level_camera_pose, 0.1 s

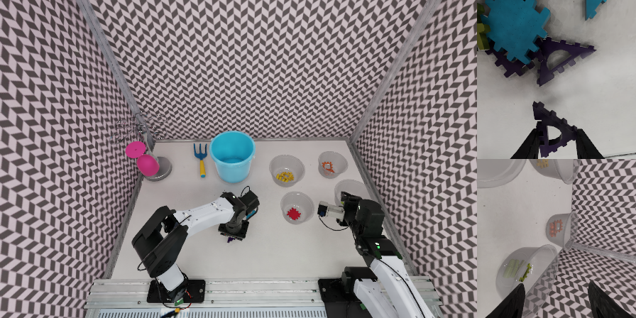R 392 736 381, 7 48 87, 2 -87 48, 64. L -28 840 288, -1 100 -2, 96 1 -29, 37. Camera 892, -1 78 63, 100 1 0
R598684345507548587502413548064 L493710322499600498596501471037

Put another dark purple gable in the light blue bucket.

R598683345508547588503412547064 L494707322500600499596500472017
